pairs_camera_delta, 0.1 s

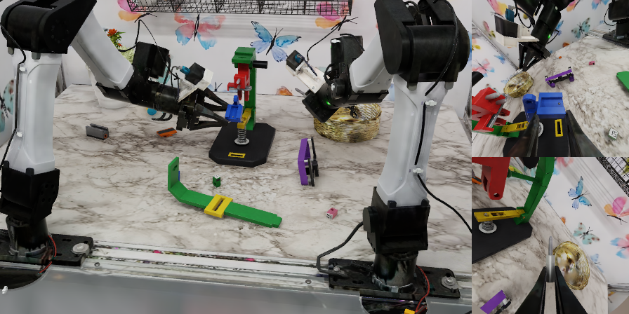R 170 -129 1224, -25 -2 97, 69 -71 16, 12. L -25 -92 1174, 97 24 5, -17 80 -57, 34. Camera 617, 0 -88 -48

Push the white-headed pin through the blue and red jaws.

R: position x=-33 y=-1 z=+5 rotation rx=+3.0 ry=-9.9 rz=-12.4 grip=-11 | L: position x=+0 y=-1 z=-1 rotation rx=-0.2 ry=+0.0 rz=+0.1 grip=-11
